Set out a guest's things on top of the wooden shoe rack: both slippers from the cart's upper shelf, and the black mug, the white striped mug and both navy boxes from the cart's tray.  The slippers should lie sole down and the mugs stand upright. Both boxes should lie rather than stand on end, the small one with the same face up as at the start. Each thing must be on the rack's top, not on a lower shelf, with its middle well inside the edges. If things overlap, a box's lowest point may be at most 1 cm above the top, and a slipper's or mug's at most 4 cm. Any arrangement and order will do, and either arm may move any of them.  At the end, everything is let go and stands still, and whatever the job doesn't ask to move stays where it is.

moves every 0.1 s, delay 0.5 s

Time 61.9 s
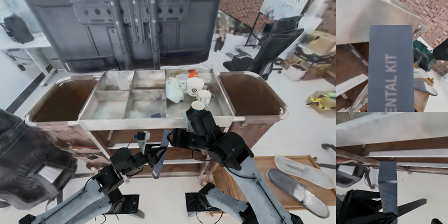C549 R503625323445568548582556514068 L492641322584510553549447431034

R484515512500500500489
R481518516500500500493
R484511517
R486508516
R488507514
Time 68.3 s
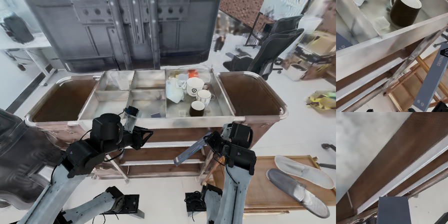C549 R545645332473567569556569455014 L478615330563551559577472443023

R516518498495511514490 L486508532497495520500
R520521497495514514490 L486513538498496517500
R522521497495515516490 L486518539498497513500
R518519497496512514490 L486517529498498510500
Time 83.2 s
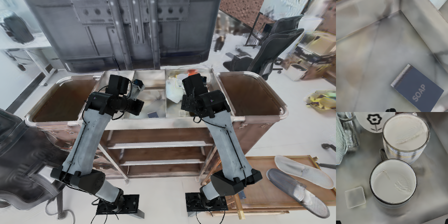C549 R533614361520569569596500473093 L463621366533573560587500452000

R507523524487488502500 L528509495494514503500
R501529530485484503500 L531509493494516504500
R496534532483481504500 L526517499492512506500
R496536529482480504500 L521524506490508508500
R493537520486484504500 L513528508489504509500
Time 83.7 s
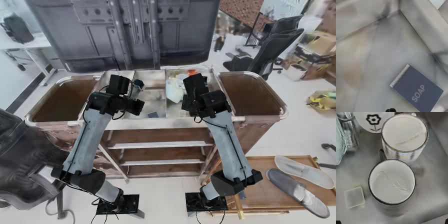C549 R536614362520570568596499473093 L466622366534574558586500449000

R491541511490488503500 L507529507489501509500
R490539506494491503500 L504523499491500509500
R491531508498494503500 L505517496493500508500
R493533507496495502500 L503513495494500507500
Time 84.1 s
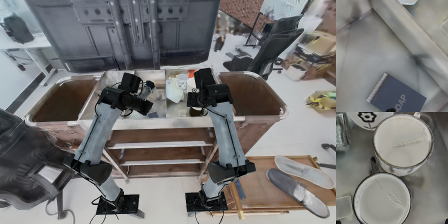C549 R539621372512579561599498483093 L476627368538579548579500438000

R494537509493496501500 L499513496494499506500
R495529510496497502500 L494515495493498506500
R496518510499498502500 L492516494493498506500
R496514508 L493514494494498505500
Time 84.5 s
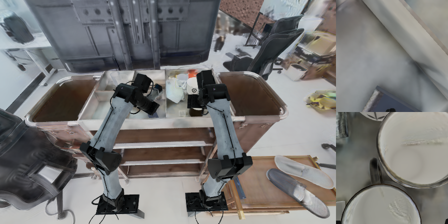C549 R539628374507580559599499490093 L480636371532587538577500437000

R496509506 L494513494496499504500
R496507504499498502500 L494514493496499503500
R496507503498498502500 L495511493498499502500
R496508502498498502460 L486510499497499502500
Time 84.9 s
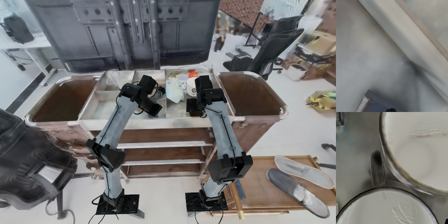C549 R538637376506583555600498492093 L481640370528590534577500436000

R496508502498498502460 L478510505496498503500
R498508502498499501474 L473510510495497503500
R498508502498499501473 L466510516496495503500
R499508501498499501473 L465510518496493504500
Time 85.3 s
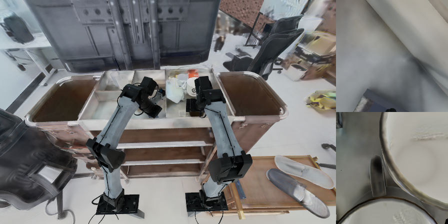C549 R538637376506583556600499492093 L480642370527590533577500437000

R499507501 L467511518495491504500
R499508501 L469511519495489504500
R499507500 L468511519495487504500
R499507500 L474510511495490504500
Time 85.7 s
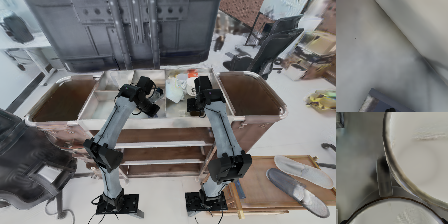C549 R538637377505583556600499493079 L476641373528590535579499438000

R499507500 L480511504495492504500
R499507500 L486497498499495501500
R499507500 L491480496504497497500
R499495494 L491460484510498494500
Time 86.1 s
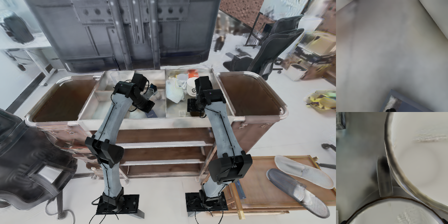C549 R538637377504583556600499493079 L469641380526589537584499445000

R498482488 L492440471515498491500
R495468488 L493440464517499490500
R493456490501500500490 L495448467517499490500
R492451493504501500490 L497469476512499492500
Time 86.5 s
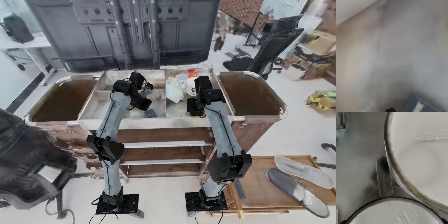C549 R538637377504582556600499493079 L465643382522590537586500450000

R496456494507501499490 L500483487509499494500
R500465495507501499490 L501489493507499495500
R505473496507502498490 L501488493506500495500
R506474499508502498490 L500484492507500495500
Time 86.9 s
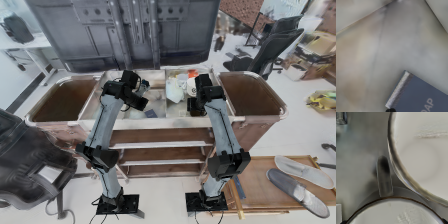C549 R537632376503585553600500494079 L463628373527583549587501451000

R506474501509502498490 L500482491507500495500
R505474502510502498490 L500485491506500496500
R505474502510501498490 L500486492505500496500
R505475503510501498490 L500488493505500496500
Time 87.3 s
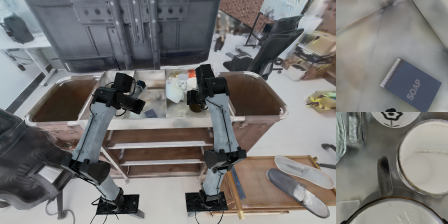C549 R536623376502582557600501495080 L462627370529580553587501452000

R505473503511501498490 L500489493505500496500
R506473503510502498490 L500488492505500497500
R505476503509502498490 L500487493504500497500
R505478503509502498490 L500488495504500497500
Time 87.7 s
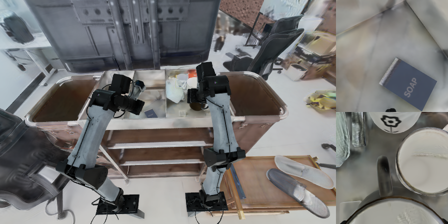C549 R536620376502581559600501495080 L462624368531577556588501452000

R505483500507502498490 L499490496503500498500
R505484499506502498490 L500490495503500498500
R505484499506502498490 L500490495503500498500
R505484500507502498490 L499490495503500498500
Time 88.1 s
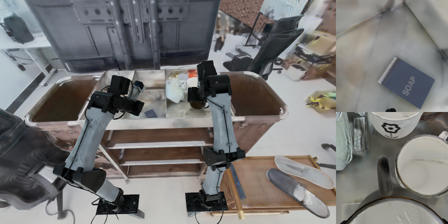C549 R536617378502578562600502495080 L462624367531575558588501452000

R504485500506501499490 L499491496503500498500
R502488500505501499490 L500494497
R502488500505501499490 L501499499
R501491500504501500490 L501502501
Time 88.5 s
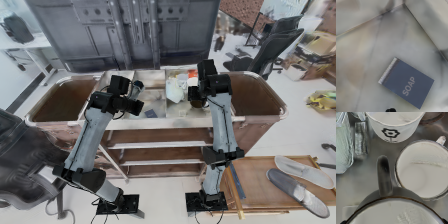C549 R536616377502578562600501495080 L462624367531575558588500452000

R500493500503500500490 L501503501
R500494500503500500490
R499495499
R499496498 L500502501
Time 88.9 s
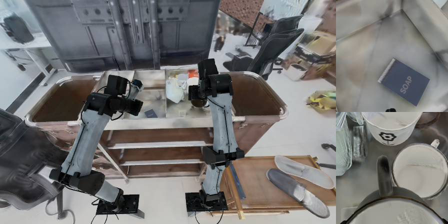C549 R537614377504577564600500494080 L462621366533572561588501452000

R499499498 L500502501
R499501499
R498502500
R499503500
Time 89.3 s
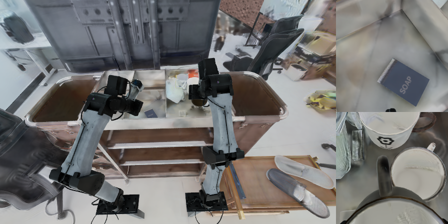C549 R538613378505575566600500493080 L462621366533573560588500452000

R499503500
R499503500
R499502500
hold
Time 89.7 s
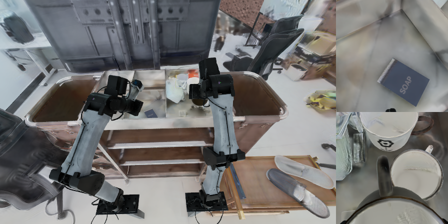C549 R538612378505574567600500493080 L462621366533573560588500452000

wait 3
R503496486500501501490 L496492490500499499540
R506491473501502501490 L493483479501498498540
R508487465502502501490 L491477473502498498540
R517481462506505501490 L485466469505495496540
R525483464507509502490 L479459468507493494540
R530487468506511502490 L474458469507491493529
R521491483505509502490 L478470477504492495513
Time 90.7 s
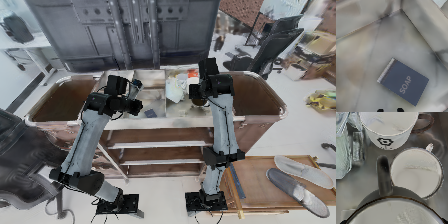C549 R538613376505575565600499493080 L462621365533573560588500452039

R521496485504509502490 L478489475499493498505
R523501482502510501490 L476507472493494501500
R529503475501512501490 L469517468490493503500
R522498480502509501490 L476513472492495502500
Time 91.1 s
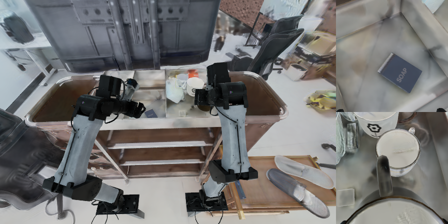C549 R545607361509572569599501487080 L458612358533568566590498457089

R520500478501509501490 L476514472493494502500
R520507476499510501490 L474516472493494503500
R524514471496512502490 L468520470492492503500
R518511478496509502490 L476514475494495503500
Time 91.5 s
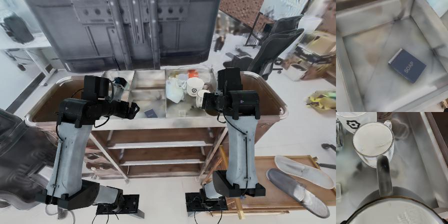C549 R552607354515571569597502478080 L450610353528569567594496465094

R520512479496510502490 L478516474494495503500
R522518479495511502490 L477519473493495503500
R528525475493514502490 L471524470492493503500
R520517483495510502490 L480516476494496503500
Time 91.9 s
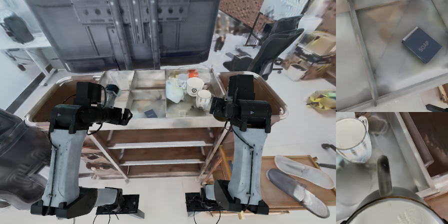C549 R560608345522571567594502467080 L441616346521575563596495474094

R520517490496509502490 L482516475494497503500
R524522494496510502490 L481519474494496503500
R531530493494513502490 L474525470492493503500
R524521497497509501490 L483517475494496503500
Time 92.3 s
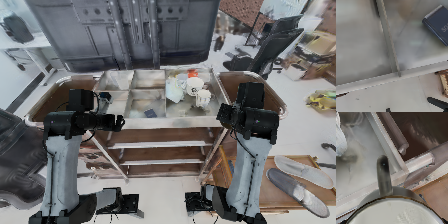C549 R568612337530574561589502454080 L433622340513579559599496484094

R524519502499508501490 L486514477495497503500
R527520504500508500490 L486515478494497503500
R532527503498510501490 L482520475493495503500
R525521505498507501490 L488514479495497502500
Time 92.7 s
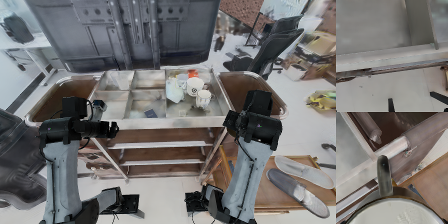C549 R575619331535578552582501443080 L425629334507583555600497492094

R525521507499506501490 L495508484497499502500
R528525509499507501490 L500502489
R533533508498509502490 L501500491
R525526508498506502490 L501500492
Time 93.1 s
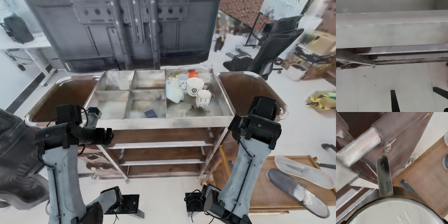C549 R583627330539580545575500434080 L419634329502586550600499499094

R527526508499506501490 L501500492
R529527507500507501490 L501500493
R533534506499509501490 L500500494
R526527506499506501490 L499501497
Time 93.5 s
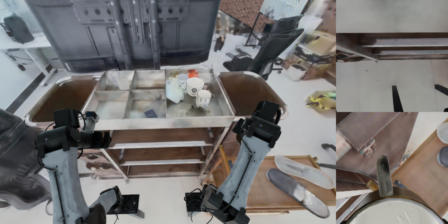C549 R590635330541582540570500428080 L418635327500587549600499501094

R526527507500506501490
R529527505500507500490
R533534504500509501490
R526529504500507501490
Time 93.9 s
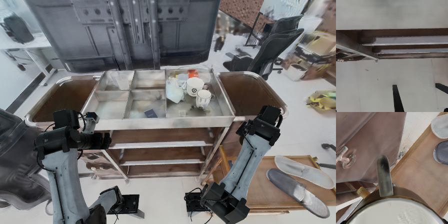C549 R598644330543583535564499423080 L418635325500587549600500500094

R526530503500507501490
R527529503501507500490
R531535502500509500490
R524530502500507501490
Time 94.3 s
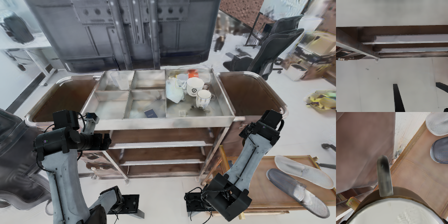C549 R606652331545584532559499419080 L418636325500588548600500500094

R524531502500507501490
R526532501500508500490
R529538500500509500490
R523533499499507500490
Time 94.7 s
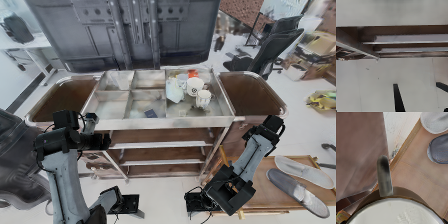C549 R613661331546584529554499416080 L418636325500588548600500500094

R522533498500507500490
R523533498500508499490
R527539498500509499490
R521534497500508500490
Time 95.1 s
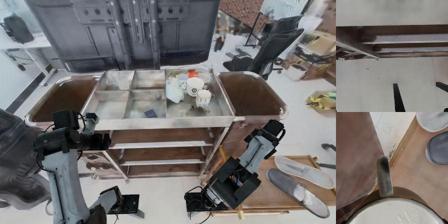C549 R619671332546585526549500413080 L418636325500588548600500500094

R519535496500508499490
R520535496501508498490
R522542496501508498490
R518535495500507499490
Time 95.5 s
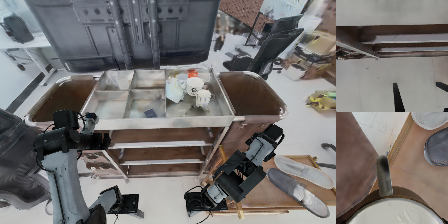C549 R625681332548585523544500410080 L418636325500588548600500500094

R514536495500507499490
R514536497500506498490
R514544496500507498490
R510537495500506500490
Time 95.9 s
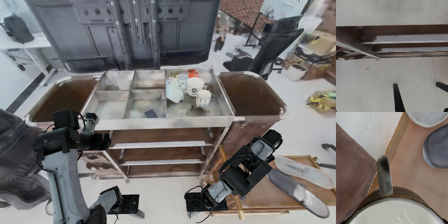C549 R630692331549585521539500408080 L418636325500588548600500500094

R506537494500505500490
R506536495500504498490
R505533496500504498490
R502536495499503500490
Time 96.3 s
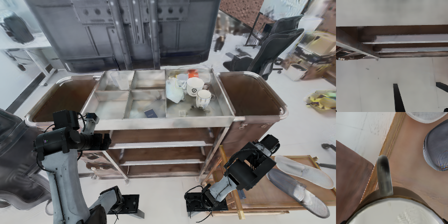C549 R633703331550584520536500407080 L418636325500588548600500500094

R502532495499503500490
R504526496500503499490
R503524496500503499490
R502523495499503500490
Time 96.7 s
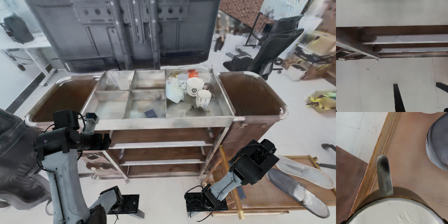C549 R634713330551584519534500406080 L418636325500588548600500500094

R501521495499503501490
R499520494499503501490
R498519493498503501490
R498519493498503501490
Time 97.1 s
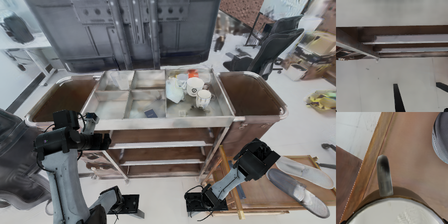C549 R634720330551584519534501406080 L418636325500588548600500500094

R498520493498503502490
R497521493498503502490
R497518492498503502490
R496515492498503502490
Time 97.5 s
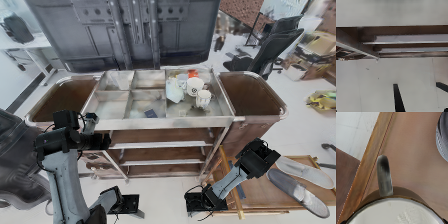C549 R635723330552583520534501406080 L418636325500588548600500500094

R496512492498503502490
R497512492498503502490
R496512492498503503490
R496512492498503503490
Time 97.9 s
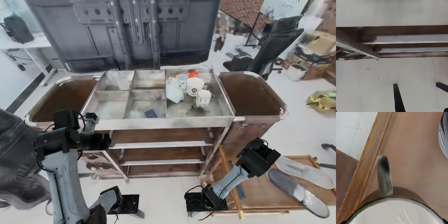C549 R635726331553583520534501406080 L418636325500588548600500500094

R496511492498502503490
R497508494498502502490
R497506496
R496506497
